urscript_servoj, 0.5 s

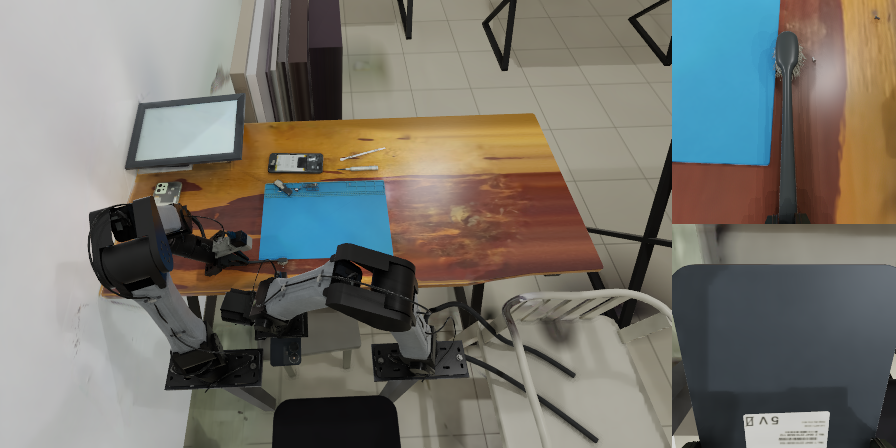R joints 77 109 61 -40 9 76, 94 79 -8, 15 0 -99, 3 -100 0, 73. L joints 17 107 51 -48 44 110, 261 187 20, 4 -72 -70, -100 -4 -1, 9. Camera -168 -43 890, 52 -1 -85, -4 -100 -1
servoj([1.3524, 1.9011, 1.0574, -0.6919, 0.1512, 1.3237]) # right
rq_move(53) # right
servoj([0.2943, 1.8627, 0.8890, -0.8354, 0.7676, 1.9277]) # left
rq_move(231) # left

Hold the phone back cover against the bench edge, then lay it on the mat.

servoj([1.3266, 1.8960, 1.0735, -0.7260, 0.1399, 1.3165]) # right
rq_move(70) # right
servoj([0.2800, 1.8829, 0.8793, -0.8094, 0.7524, 1.9061]) # left
rq_move(250) # left
